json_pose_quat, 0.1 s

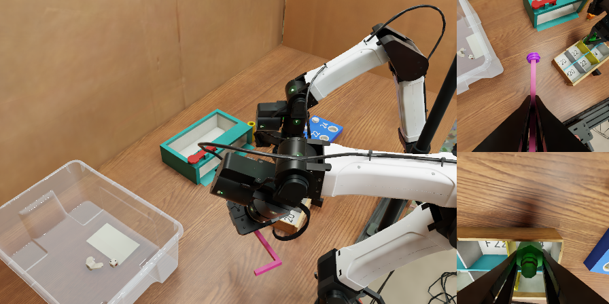R 290 -41 46, 1 1 -100, 19 -98 -1, 32. L 207 277 203, 46 -24 -85, -45 -89 1, 8. Camera -44 666 779, 46 -60 -66, -79 -61 0
{"right": {"position": [0.290, -0.041, 0.046], "rotation": [0.006, -0.995, -0.095, -0.007], "gripper": 0.032}, "left": {"position": [0.207, 0.277, 0.203], "rotation": [0.069, 0.937, -0.222, 0.262], "gripper": 0.008}}

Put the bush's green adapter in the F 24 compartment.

{"right": {"position": [0.279, -0.048, 0.030], "rotation": [-0.003, -0.995, -0.095, 0.008], "gripper": 0.000}, "left": {"position": [0.208, 0.277, 0.203], "gripper": 0.000}}
